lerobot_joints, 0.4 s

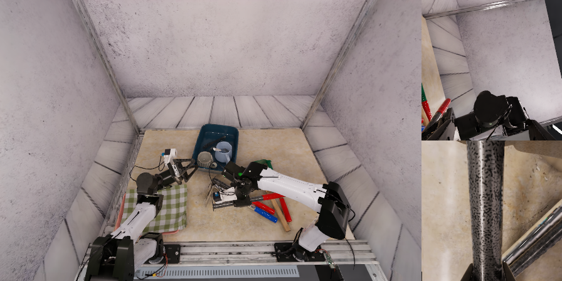R joints 54 94 76 -66 -7 -45, 175 -39 120, -3 16 -99, 99 14 -1, 22. L joints -5 62 23 59 59 -98, 259 138 297, 40 -90 18, -22 10 97, 70. Camera -138 70 896, 66 0 -75, -1 -100 -1
{"right_j1.pos": 53.7, "right_j2.pos": 94.4, "right_j3.pos": 76.2, "right_j4.pos": -65.7, "right_j5.pos": -6.6, "right_j6.pos": -44.8, "right_grip.pos": 23, "left_j1.pos": -5.4, "left_j2.pos": 61.7, "left_j3.pos": 22.9, "left_j4.pos": 59.3, "left_j5.pos": 59.2, "left_j6.pos": -98.2, "left_grip.pos": 75}

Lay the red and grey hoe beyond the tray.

{"right_j1.pos": 52.5, "right_j2.pos": 93.0, "right_j3.pos": 76.7, "right_j4.pos": -62.4, "right_j5.pos": -9.5, "right_j6.pos": -37.7, "right_grip.pos": 0, "left_j1.pos": -5.4, "left_j2.pos": 61.7, "left_j3.pos": 22.9, "left_j4.pos": 59.3, "left_j5.pos": 59.2, "left_j6.pos": -98.2, "left_grip.pos": 75}
